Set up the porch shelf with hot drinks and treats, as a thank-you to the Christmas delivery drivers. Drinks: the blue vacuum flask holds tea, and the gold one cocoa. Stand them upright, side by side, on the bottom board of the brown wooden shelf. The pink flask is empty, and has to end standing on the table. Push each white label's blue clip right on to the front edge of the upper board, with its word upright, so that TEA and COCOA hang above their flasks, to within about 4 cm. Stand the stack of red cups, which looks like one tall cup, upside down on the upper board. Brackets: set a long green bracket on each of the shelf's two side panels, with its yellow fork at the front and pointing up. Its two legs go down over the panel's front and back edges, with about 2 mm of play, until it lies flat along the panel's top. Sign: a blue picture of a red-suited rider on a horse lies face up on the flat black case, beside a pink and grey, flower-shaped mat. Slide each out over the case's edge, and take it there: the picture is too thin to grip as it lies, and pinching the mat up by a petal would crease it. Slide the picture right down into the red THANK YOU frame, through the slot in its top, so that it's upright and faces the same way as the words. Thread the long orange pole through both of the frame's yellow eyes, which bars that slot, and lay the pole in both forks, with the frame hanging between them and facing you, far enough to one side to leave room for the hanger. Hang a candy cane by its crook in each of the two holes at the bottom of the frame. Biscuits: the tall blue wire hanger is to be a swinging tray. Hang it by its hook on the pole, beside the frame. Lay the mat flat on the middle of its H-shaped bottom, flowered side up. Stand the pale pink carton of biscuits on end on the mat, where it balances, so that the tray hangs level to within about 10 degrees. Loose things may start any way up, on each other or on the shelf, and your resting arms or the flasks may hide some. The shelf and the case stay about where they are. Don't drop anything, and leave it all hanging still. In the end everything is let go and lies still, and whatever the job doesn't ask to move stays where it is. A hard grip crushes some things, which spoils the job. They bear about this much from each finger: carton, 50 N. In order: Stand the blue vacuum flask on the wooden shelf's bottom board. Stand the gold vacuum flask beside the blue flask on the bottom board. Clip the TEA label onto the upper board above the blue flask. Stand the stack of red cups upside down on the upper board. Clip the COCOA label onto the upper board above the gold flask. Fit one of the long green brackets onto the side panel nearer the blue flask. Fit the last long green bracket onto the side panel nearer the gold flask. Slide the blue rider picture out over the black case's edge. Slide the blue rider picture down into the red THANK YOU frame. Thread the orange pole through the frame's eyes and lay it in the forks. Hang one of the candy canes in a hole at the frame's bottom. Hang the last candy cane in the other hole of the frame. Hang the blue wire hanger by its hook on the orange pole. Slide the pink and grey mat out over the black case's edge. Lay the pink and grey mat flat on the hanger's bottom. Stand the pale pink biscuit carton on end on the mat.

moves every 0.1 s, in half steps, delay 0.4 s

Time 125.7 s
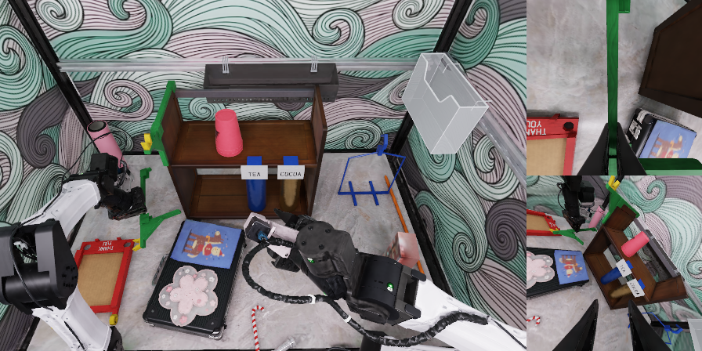C549 R503631334450536579545433559041 L409691380520592535592470526010

R473548485558474394500 L589440434496426458491
R474552494551480405500 L584444443495440462491
R473552501547484416500 L582448449493448465491
R483548504533490439500 L578454451488462471491
